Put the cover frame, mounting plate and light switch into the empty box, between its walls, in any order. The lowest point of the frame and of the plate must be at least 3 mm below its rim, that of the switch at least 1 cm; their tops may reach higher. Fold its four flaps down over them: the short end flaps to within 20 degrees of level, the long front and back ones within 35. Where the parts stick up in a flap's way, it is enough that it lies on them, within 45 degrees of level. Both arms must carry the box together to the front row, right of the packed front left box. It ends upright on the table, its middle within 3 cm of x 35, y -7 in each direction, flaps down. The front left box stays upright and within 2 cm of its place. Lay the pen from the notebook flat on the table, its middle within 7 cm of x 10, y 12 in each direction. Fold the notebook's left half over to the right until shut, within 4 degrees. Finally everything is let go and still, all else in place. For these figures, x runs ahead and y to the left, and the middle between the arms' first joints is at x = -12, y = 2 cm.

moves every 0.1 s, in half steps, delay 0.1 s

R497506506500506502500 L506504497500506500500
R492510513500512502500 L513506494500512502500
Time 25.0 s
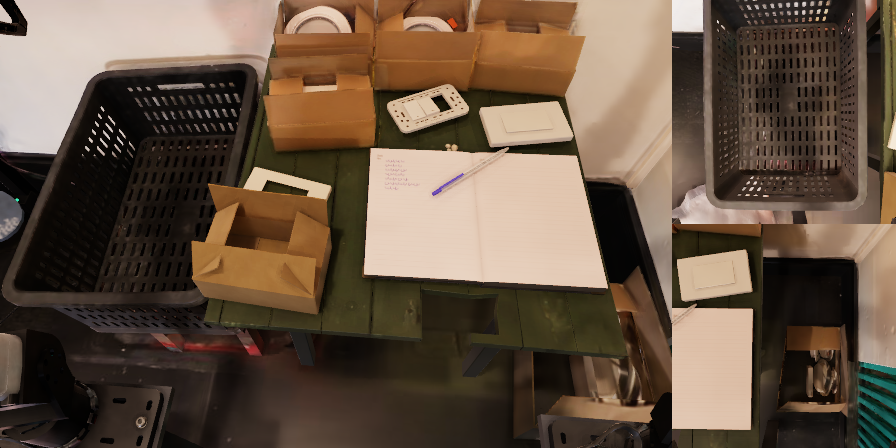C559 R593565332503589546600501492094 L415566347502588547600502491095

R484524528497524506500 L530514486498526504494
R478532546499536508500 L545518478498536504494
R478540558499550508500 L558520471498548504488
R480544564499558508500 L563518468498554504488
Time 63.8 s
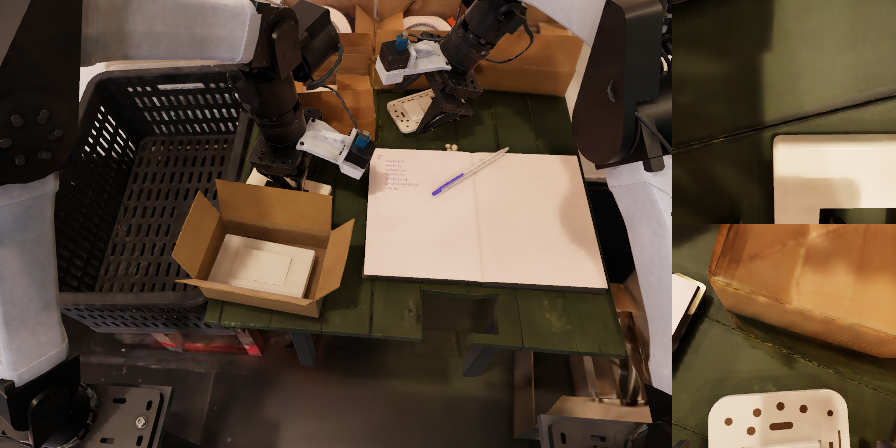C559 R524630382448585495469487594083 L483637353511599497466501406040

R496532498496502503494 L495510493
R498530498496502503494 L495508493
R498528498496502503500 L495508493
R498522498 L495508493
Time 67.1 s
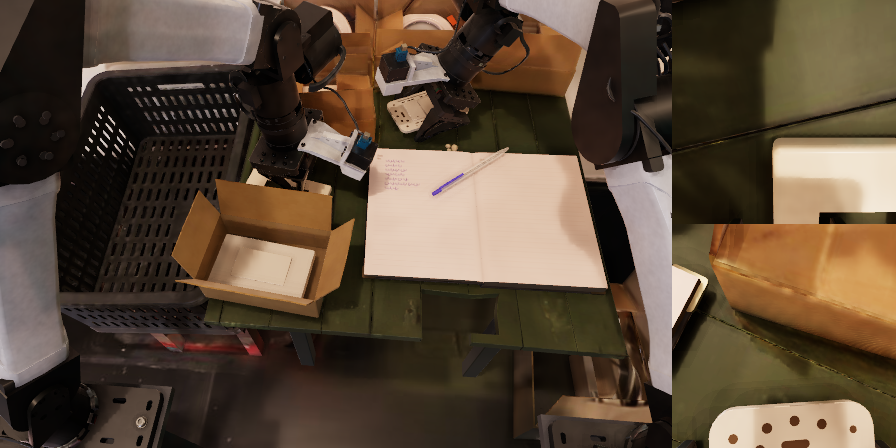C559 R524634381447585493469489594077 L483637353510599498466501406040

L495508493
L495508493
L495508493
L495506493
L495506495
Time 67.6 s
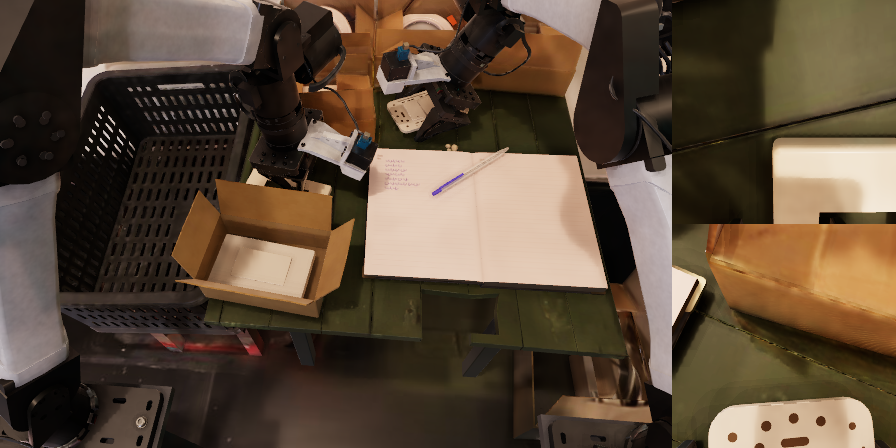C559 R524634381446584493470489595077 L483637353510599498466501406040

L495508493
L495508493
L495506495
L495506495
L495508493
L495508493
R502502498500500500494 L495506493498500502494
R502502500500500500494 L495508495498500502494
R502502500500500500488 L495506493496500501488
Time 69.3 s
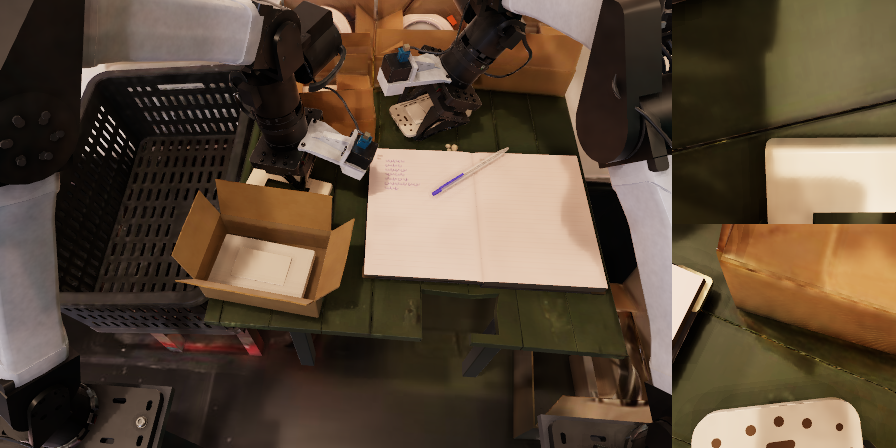C559 R524635380446584492470489595066 L483637354510599499467502406015

R499500504 L495506491496502501495
R499500504 L495506491496500501504
R499500504 L495502491
R499500504 L495496491
R500490502 L495482495
R502478500 L494470497
R505450493 L497450510
R508422487 L503430527
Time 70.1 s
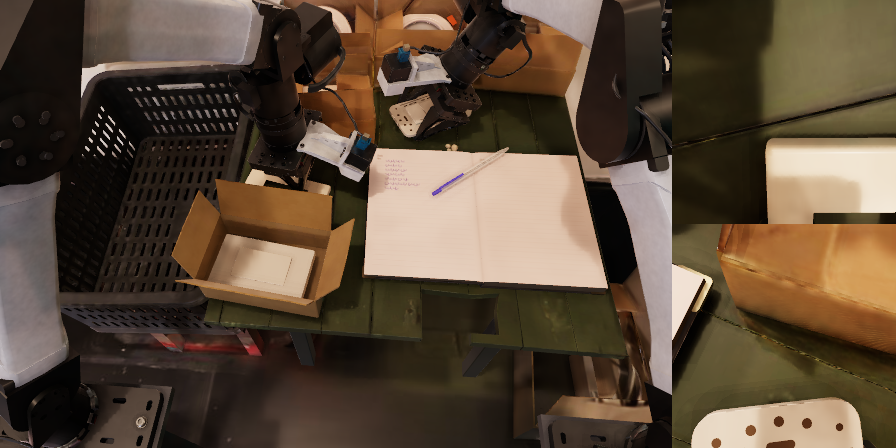C559 R524635380446584493470489595066 L482637352507600495467497406015

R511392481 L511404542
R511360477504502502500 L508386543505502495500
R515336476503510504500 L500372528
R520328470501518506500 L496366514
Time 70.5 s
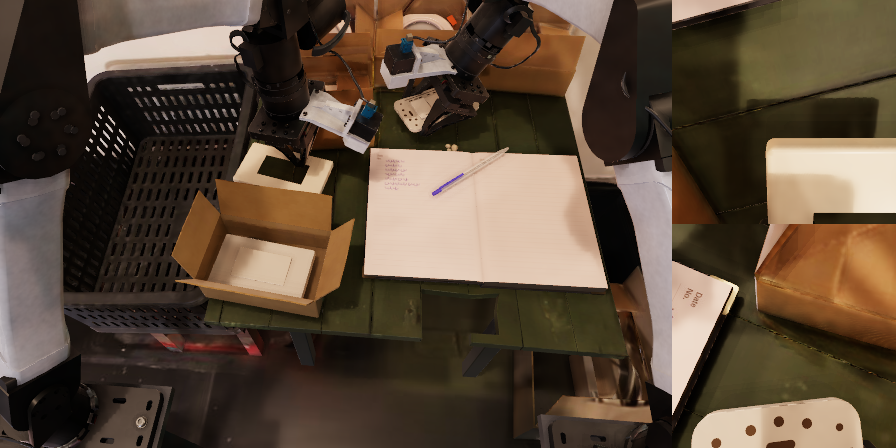C559 R526625378449585492470491595066 L484624358509600496467499406015

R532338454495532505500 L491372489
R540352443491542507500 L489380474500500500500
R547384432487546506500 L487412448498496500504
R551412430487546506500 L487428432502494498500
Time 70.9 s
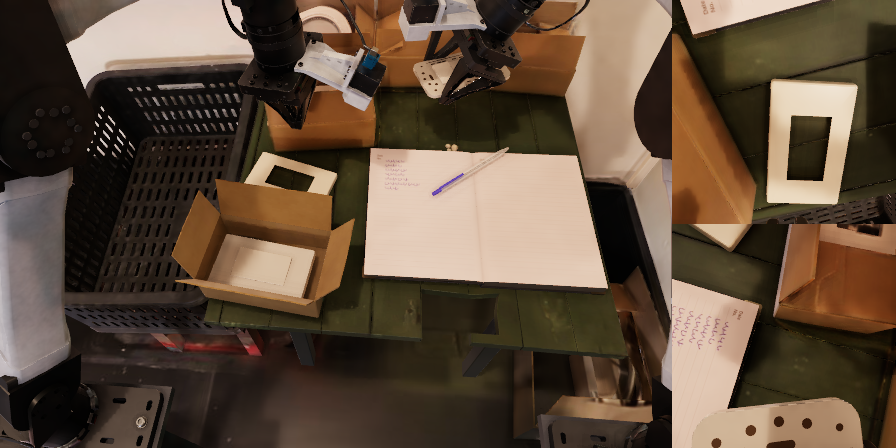C559 R532606370448585498486493599066 L483611357507600494467496406007

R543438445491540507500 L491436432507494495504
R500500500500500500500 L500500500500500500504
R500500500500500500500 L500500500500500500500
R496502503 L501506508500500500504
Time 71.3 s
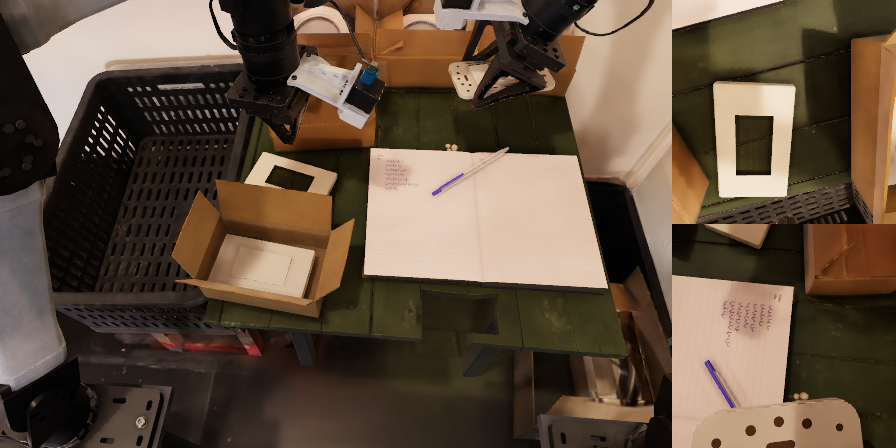C559 R538603366449586502498497600066 L482611349503599489468491406000

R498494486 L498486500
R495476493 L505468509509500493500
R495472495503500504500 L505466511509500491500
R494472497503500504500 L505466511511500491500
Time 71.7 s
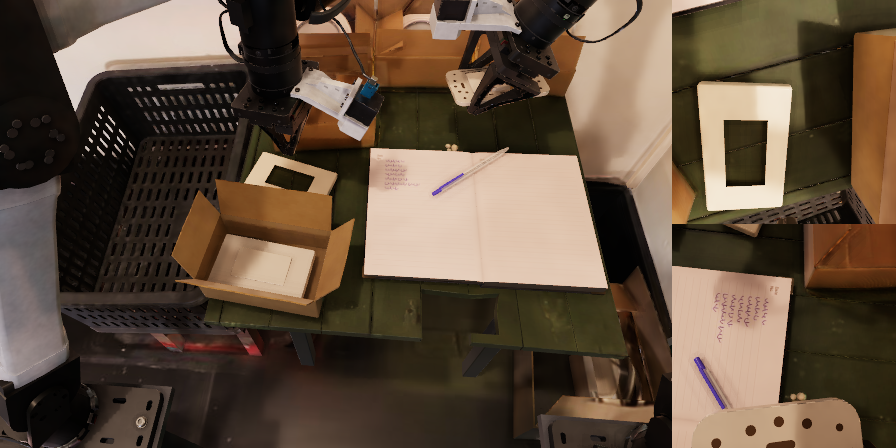C559 R538606365450587499498500600066 L481613348501599487468488406000

R495472495503500504500 L505474509507500493500
R495472495503500504500 L504490502502500498500
R495472495503500504500 L502498502500500500500
R494472497503500504500
R494472497503500504500 L499492504
R494474497 L501484504
R494474497 L501480504505500495500
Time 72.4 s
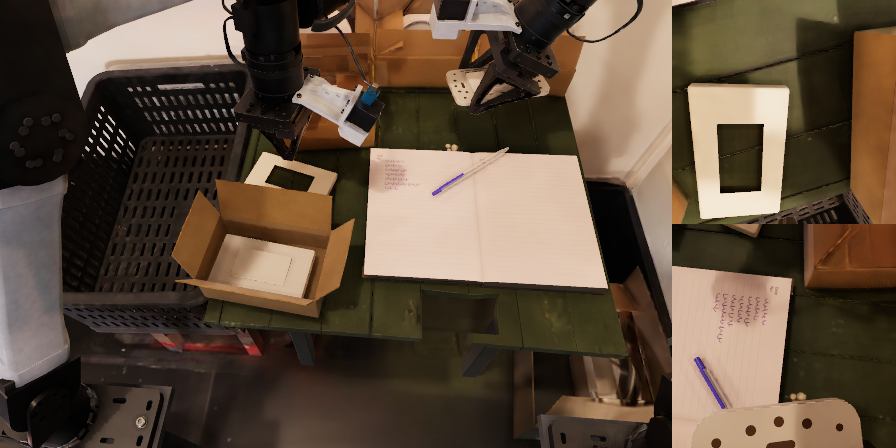C559 R538606365450587499498500600066 L481615347499599485468485406000

R494474497 L501480506507500495500
R494474497 L501480506507500495500
R494474497 L505476509507500495500
R494476497 L507474511509500493500
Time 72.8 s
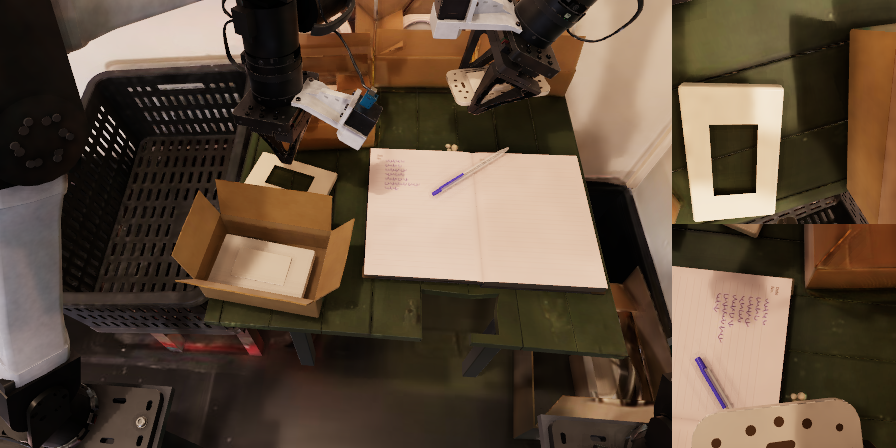C559 R538605364450587499498500600066 L480616347498599483468484407000

R494480499 L507474511509500493500
R494488499 L507474511509500493500
R494496501 L507474511509500493500
R494498501 L507474511509500493500
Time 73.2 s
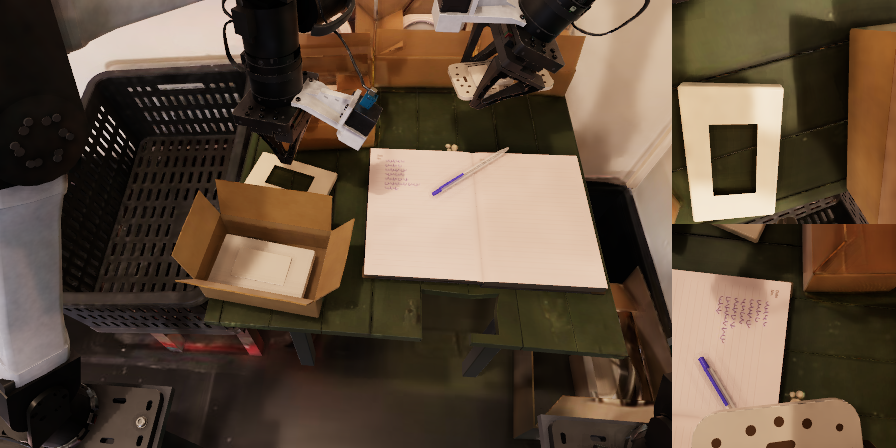C559 R538603364450586501498498600066 L480616347498599483468484407000

R494498501 L507474511509500493500
R494498501 L507474511507500493500
R494496501 L507476511507500493500
R494498501 L505478507507500495500
R496498501 L504486502
L504488502
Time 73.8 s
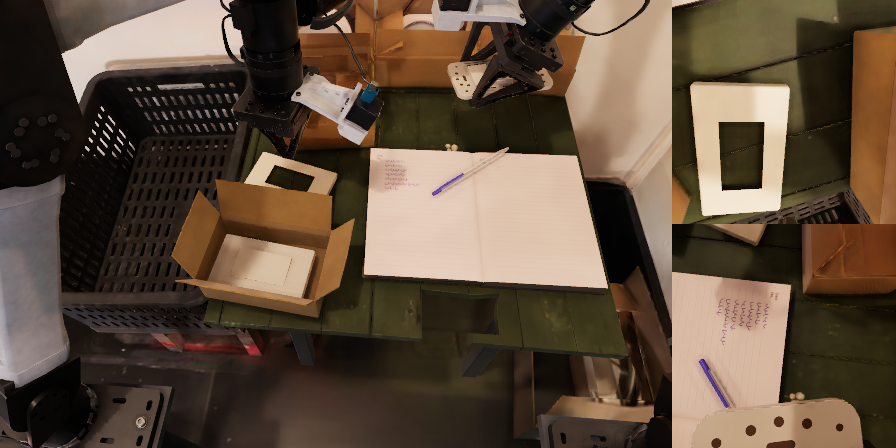C559 R538602364449586501498498600066 L481615347500599485468486406000

L501488504
L501488504
L502488502
L504488502
L504488502
L501488504
L501490504
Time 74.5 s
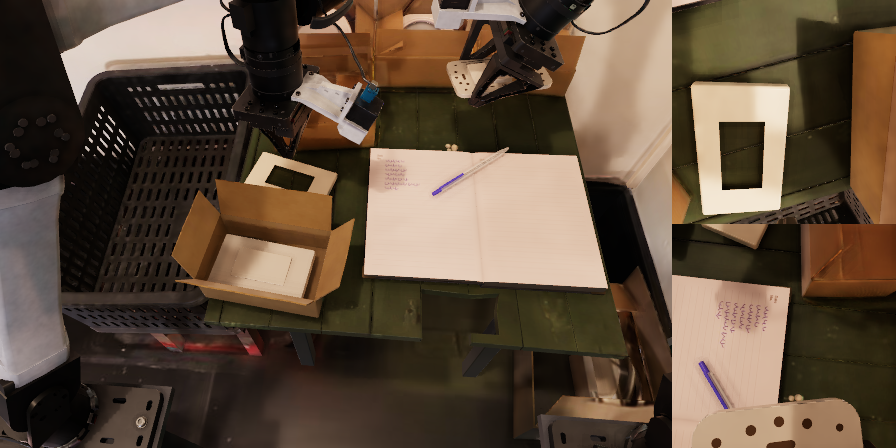C559 R538602364448586501498498600066 L481615347500599485468486406000

L501488504
L502488502
L499498504503500492538
L496508503502502486538
L486534502498504471523
L479556503495506457500
L483568508496508451500
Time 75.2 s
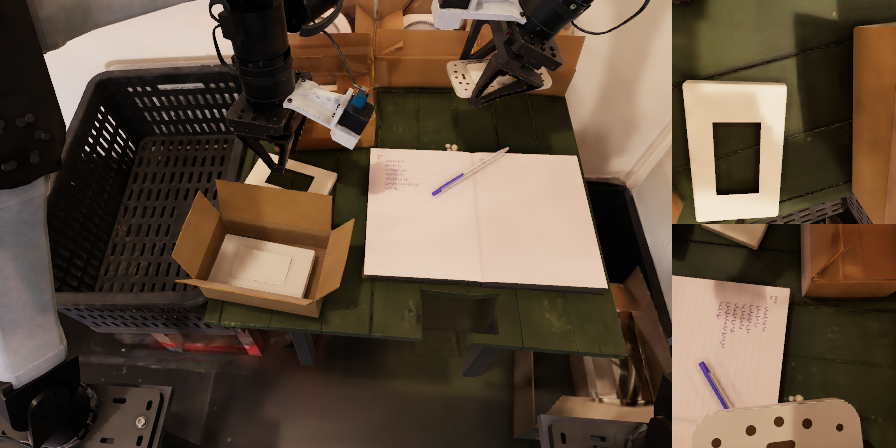C559 R538602364448586501498498600066 L477620346506598483468486406037

L498562514500510450500
L518538516506512456500
L526528516506510467500
L526522514507508475500
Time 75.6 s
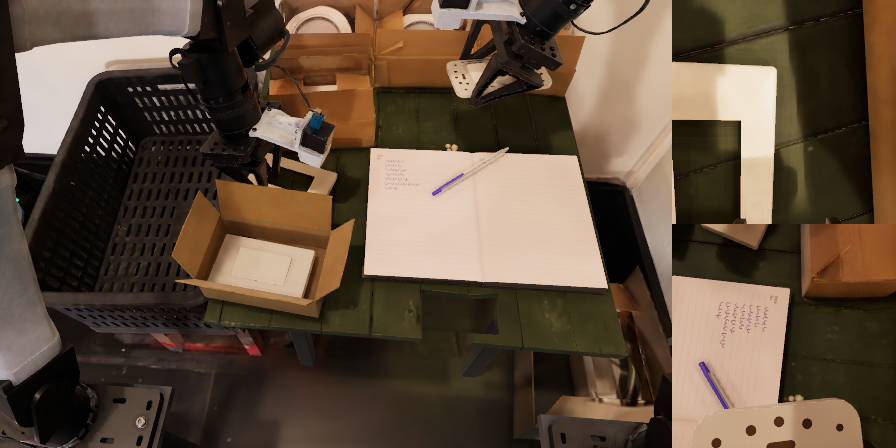C559 R538602364448586501498498600066 L473629347521596481464490407037

L519524507505506480500
L512522504502504486500
L510522501499502490500
L508520501499502492500
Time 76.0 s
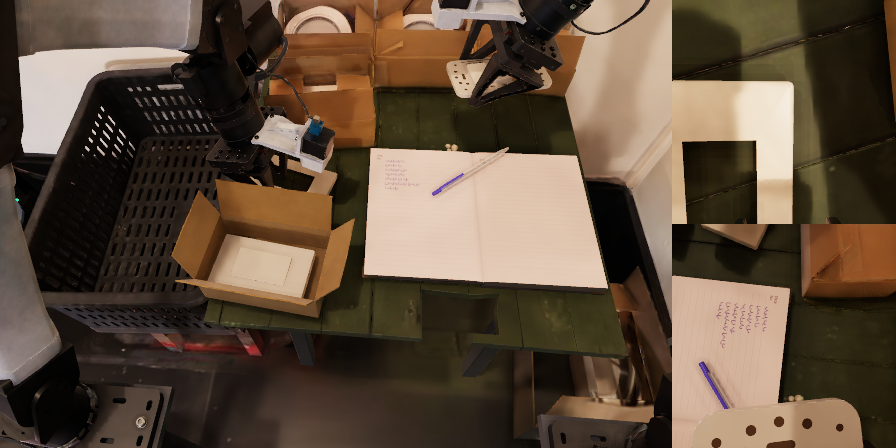C559 R538602364448586501498498600066 L475632348526595484462495408037

L506526497497502492500
L505528495495502493500
L505530495495500493500
L504528497495500495500
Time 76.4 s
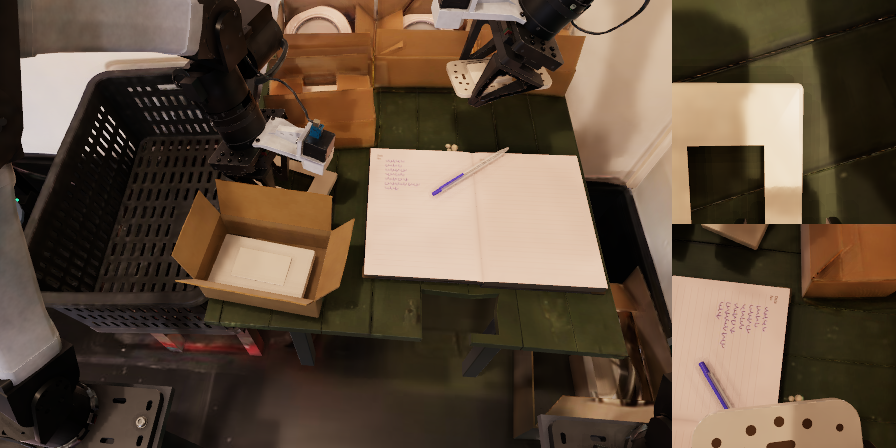C559 R538602364448586501498498600066 L476634349527595485462497408037

L503528492493500495500
L503524492493500495500
L501522492493500495500
L501520492492500497500
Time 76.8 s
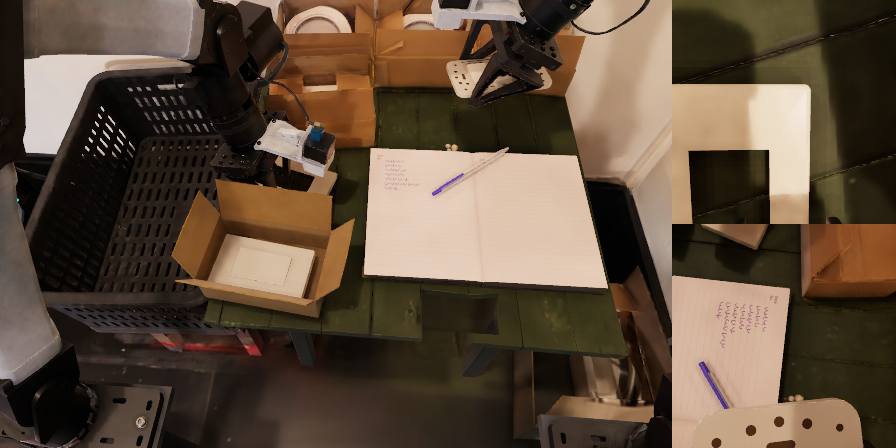C559 R538602364448586501498498600066 L476635349527595486462497408037

L501518492490500497500
L501518490490500497500
L501518490490500497500
L503516492493500495500
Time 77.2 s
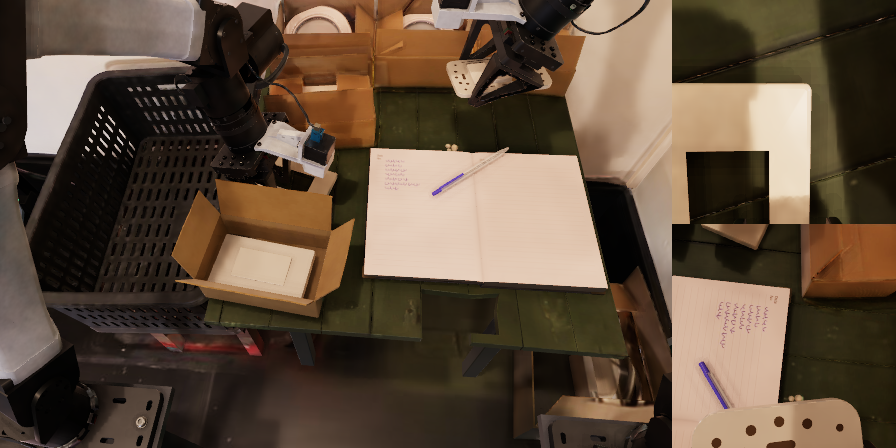C559 R538602364448586501498498600066 L476635349527595486462497408037

L503514492493500495500
L503516490493500495500
L501514490492500497500
L501516490492500497500
L501514490492500497500
L501514490492500497500
L501514490492500497500
L501516490492500497500
L501514490492500497500
L501514492492500497500
L501514492492500497500
L501514492492500497500
L501512492494500497500
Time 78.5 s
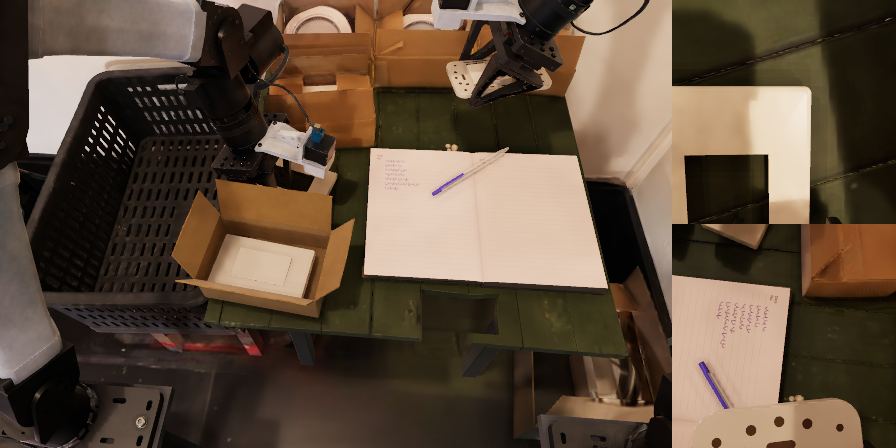C559 R538602364448586501498498600066 L476636348528595485462496408037

L501512494494500497500
L501512494494500497500
L501510494494500497500
L501510494494500497500
L501510494494500497500
L501510494494500497500
L501510494494500497500
L501510494
L499508494
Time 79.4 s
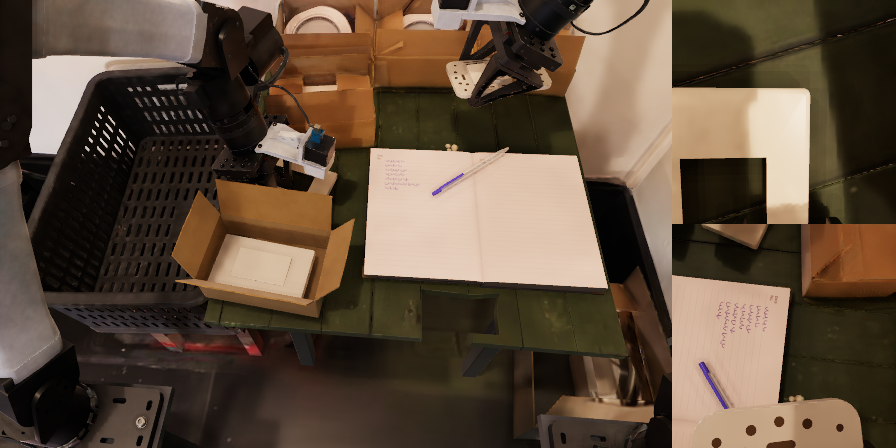C559 R537602364448586501498498600066 L476637348529594484462495408037

L499506496
L499506496
L499506496
L499506496
L499506496498502500494
L501506496498502500494
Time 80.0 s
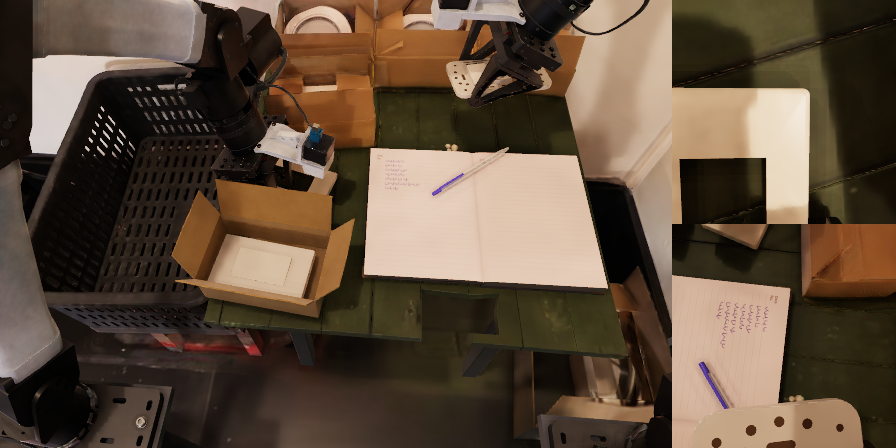C559 R537602364448586501498498600066 L476637348529594483462496408035

L499506494498500502488
L499506494498500502488
L497506494498500502488
L497506494498500504488
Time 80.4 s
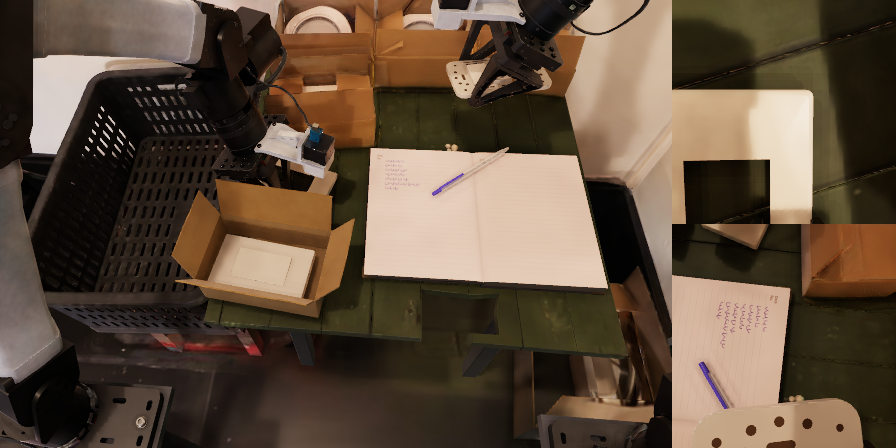C559 R537602364448586501498498600066 L476637349530594484461496408019

L497506494498500504490
L497504494498500504491
L497504494498500504494
L497504494498500504495
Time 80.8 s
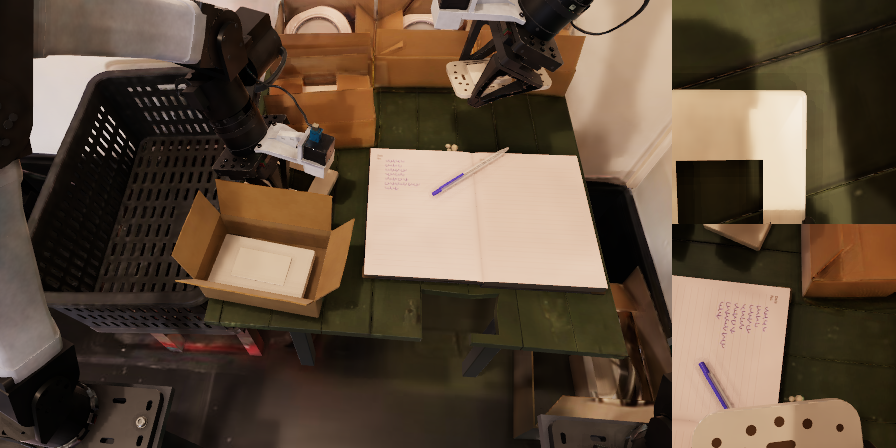C559 R537602364448586501498498600066 L476637349530594484461496408015

L497504494498500504504
L497504494
L497500494
L495494493
L495480493
L495466493
L495440493
L498418500
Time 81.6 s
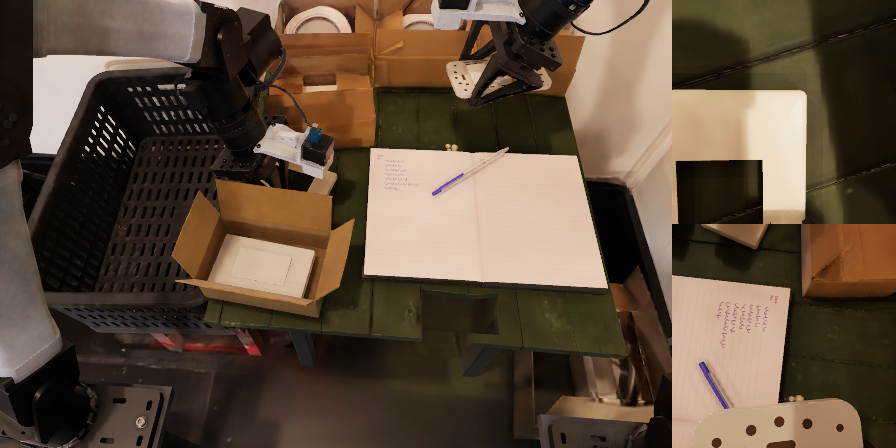C559 R537602364448586501498498600066 L475636347529594480462492408015

L501388508
L503364508508500499500
L500350502508500497500
L497346494506500499500
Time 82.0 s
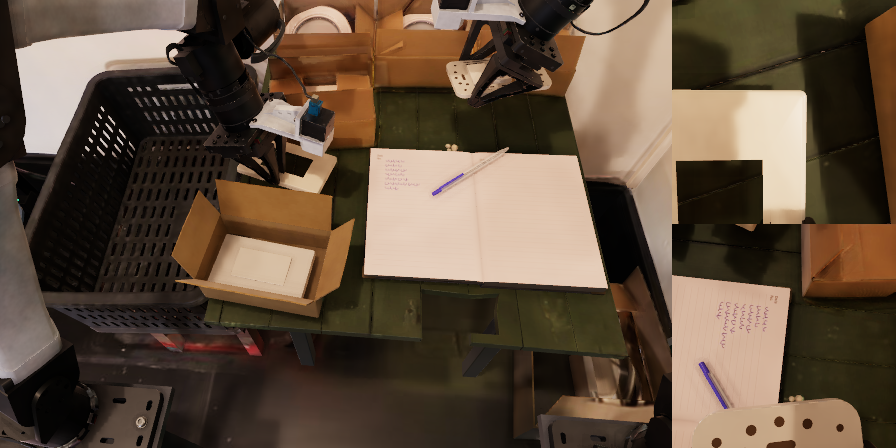C559 R537602364448586501498498600066 L477622349529594481462493408015

L490368468504496501500
L489388446502494502500
L484422419502490502500
L488446408504488502500
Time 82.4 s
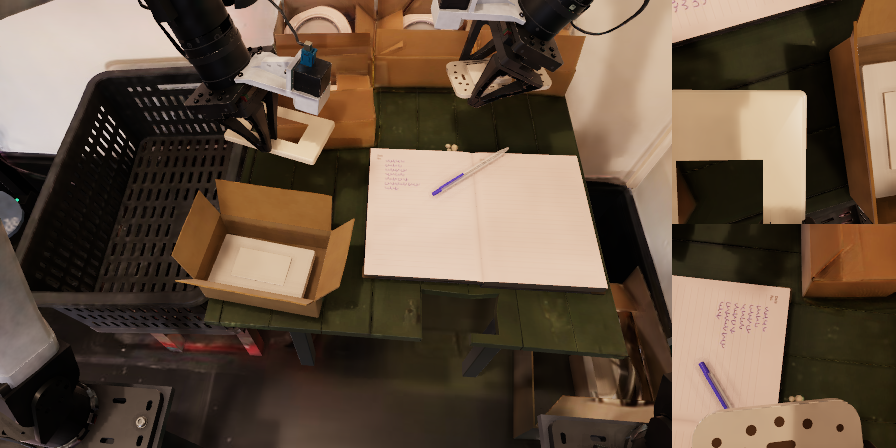C559 R537602364448586501498498600066 L476606344529594482463494407015

L488468418504488501500
L491478426508486501500
L494484435510484499500
L496488439512484498500
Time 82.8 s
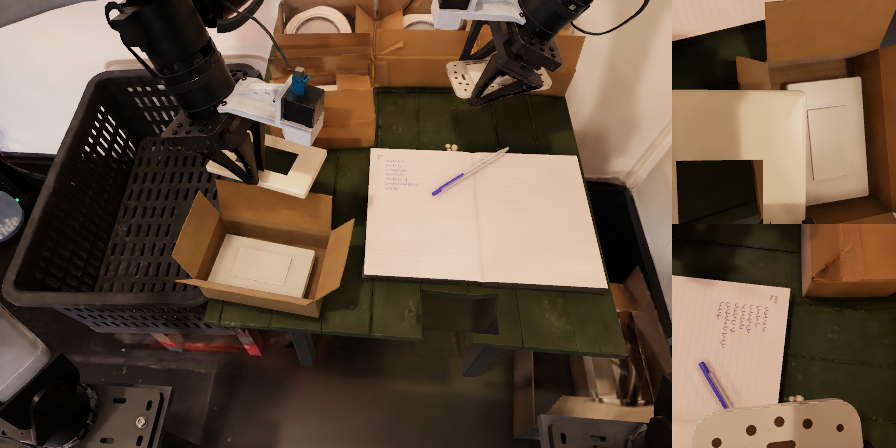C559 R537602364448586501498498600066 L474605328527594480467489406015

L500486450515486496500
L503488464515486496500
L503490474515486496500
L503490480513488496500
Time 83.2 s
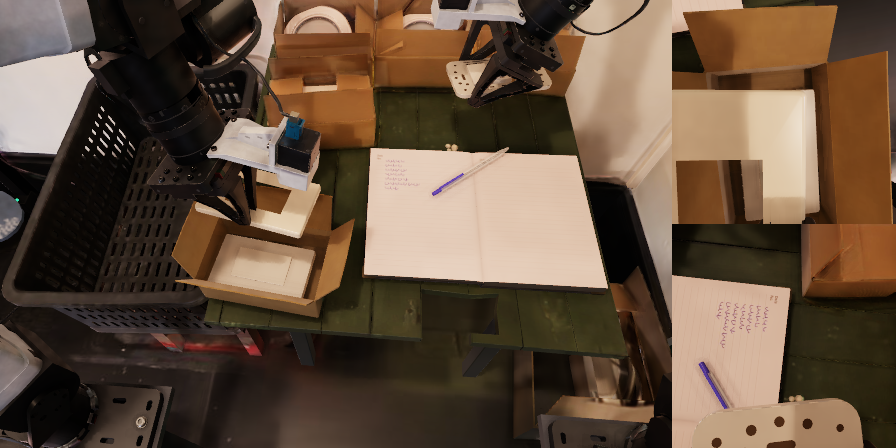C559 R537602364448586501498498600066 L473606317527594482471490405015

L504488486513490496500
L505486493513492496500
L504486497513492496500
L502486496513492496500
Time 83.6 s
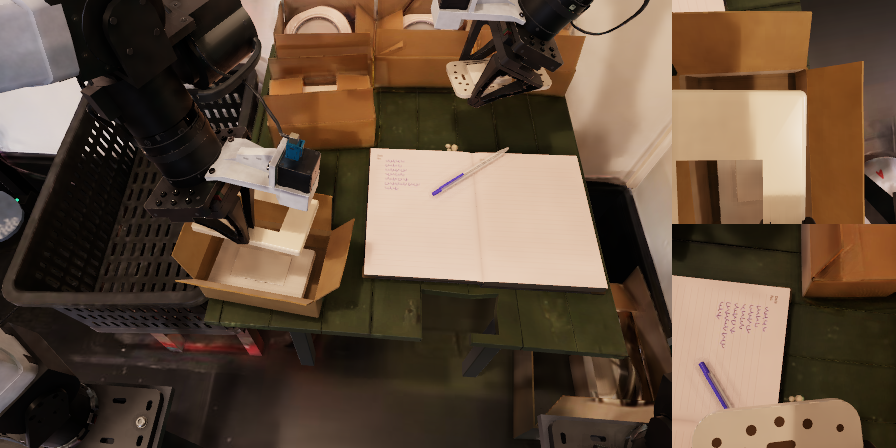C559 R537602364448586501498498600066 L473606313527595483474490404015

L502486496513494494500
L503486494513494494500
L504486499513494494500
L505486505513496494500
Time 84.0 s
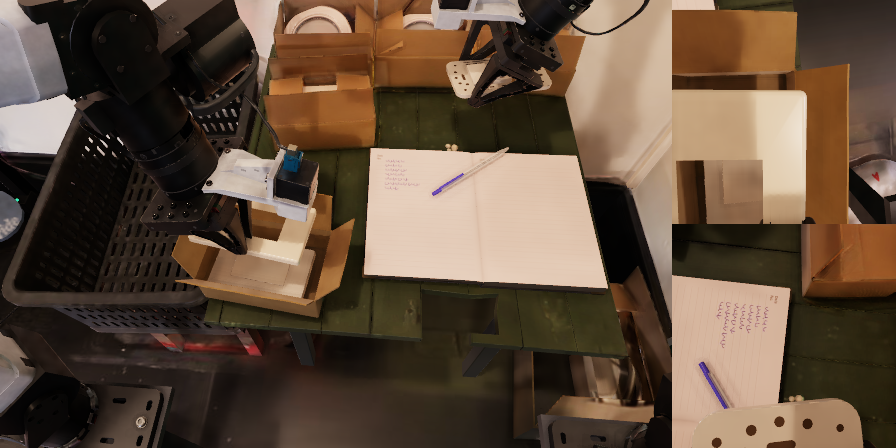C559 R537602364448586501498498600066 L472607311528595484476490403015

L507484511513496494500
L506484513513498496500
L504484513513498496500
L505484511513498496500
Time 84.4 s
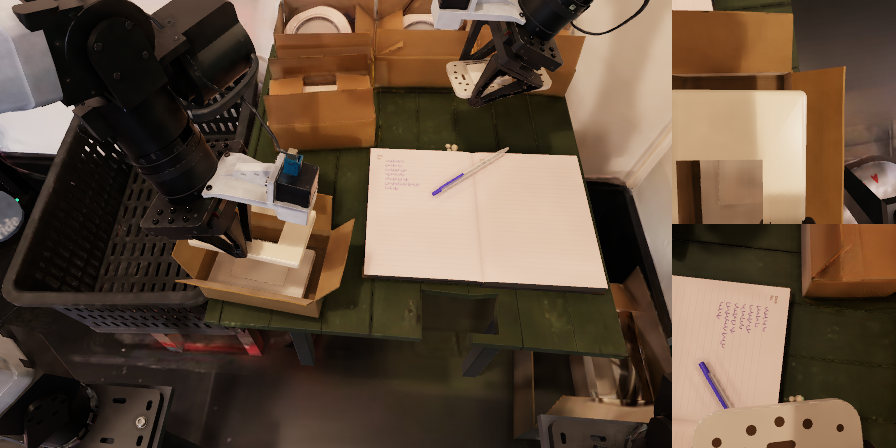C559 R537602364448586501498498600066 L472607310528595484476491403015

L505484511513498494500
L505484511513498494500
L504484513513498494500
L506484513513498494500
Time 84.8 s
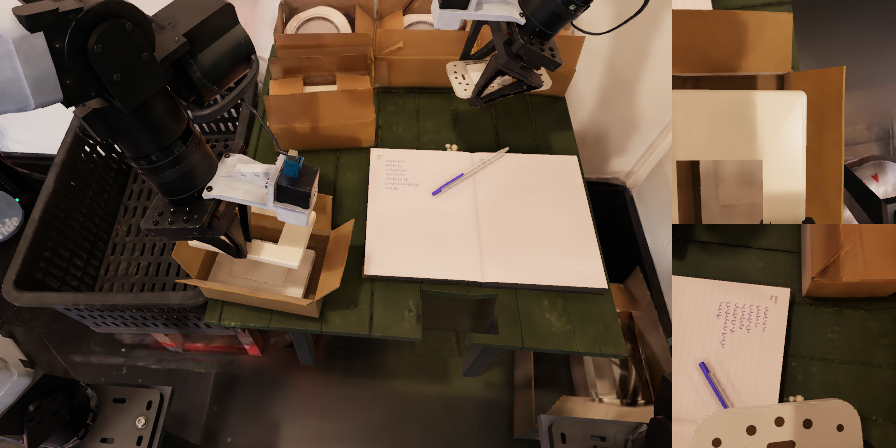C559 R537602364448586501498498600066 L472607310528595484476491403015

L506484513513498494500
L504484513511498493500
L505484511511498495500
L505484511511498495500
L504488513511498495500
L504492515511496495500
L504504517511494495500
L504518519511494495500
L504530519509494495500
L508532519509496495500
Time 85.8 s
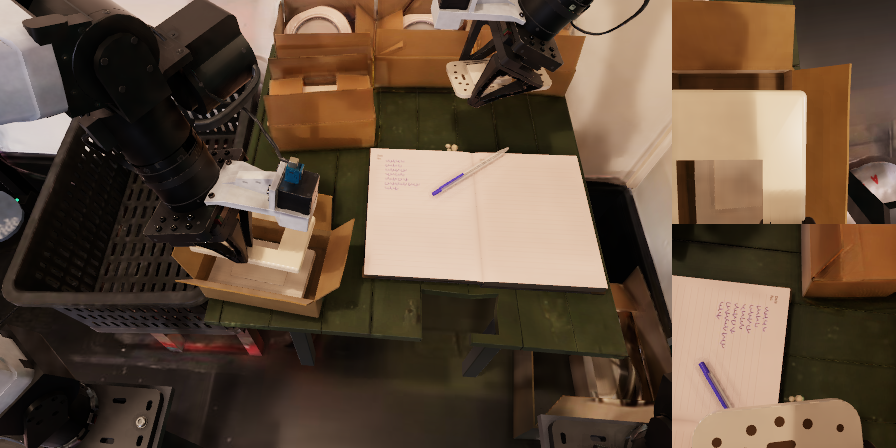C559 R537602364448586501498498600066 L472611310527595484477490403015

L509524521509496493500
L511520524509496493500
L511514522509496493500
L512512520507496493500
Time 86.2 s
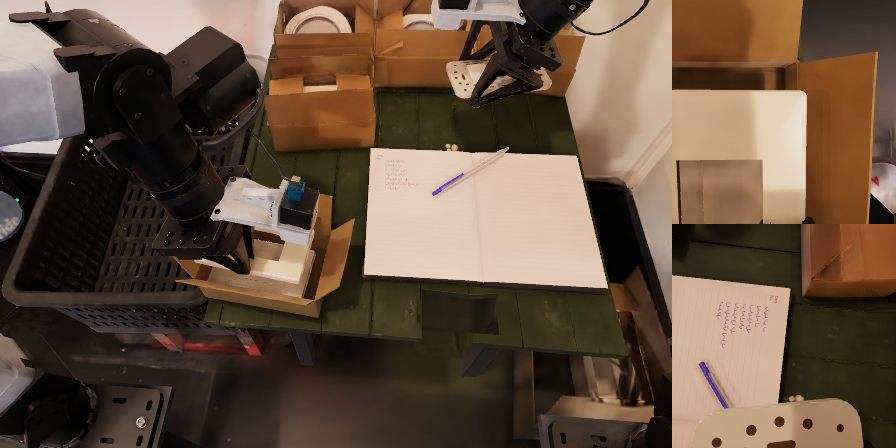C559 R537602364448586501498498600066 L472617310527595483478489403015

L512510518507498493500
L510508517507498493500
L510508517507498493500
L510506515505498493500
